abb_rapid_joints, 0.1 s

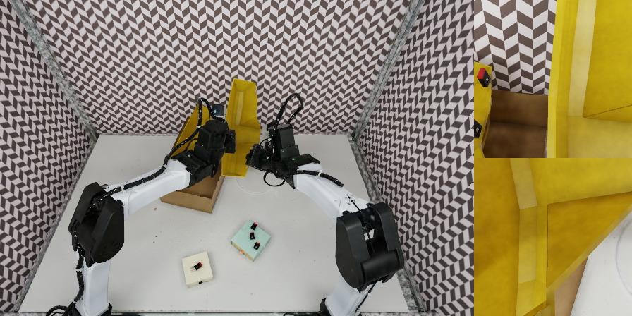R joints 19 97 75 -15 -17 36, 445 -95 204, 61 52 -59, 9 -79 -61, 3. L joints -40 117 97 1 -27 -13, 514 -17 256, 93 -19 -30, -17 -98 7, 3. Camera -117 -60 870, 64 1 -77, 0 -100 0
T_ROB_R: MoveAbsJ [18.9,97.2,74.5,-14.8,-17.1,35.5], vmax, fine, tool0;
T_ROB_R: g_MoveTo 3.1;
T_ROB_L: MoveAbsJ [-39.8,116.9,96.5,1.4,-27.0,-12.8], vmax, fine, tool0;
T_ROB_L: g_MoveTo 2.9;

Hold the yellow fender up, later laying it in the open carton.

T_ROB_R: MoveAbsJ [18.9,97.2,74.5,-14.7,-17.2,35.5], vmax, fine, tool0;
T_ROB_R: g_MoveTo 28.1;
T_ROB_L: MoveAbsJ [-39.8,116.9,96.5,1.4,-26.9,-12.8], vmax, fine, tool0;
T_ROB_L: g_MoveTo 0.0;
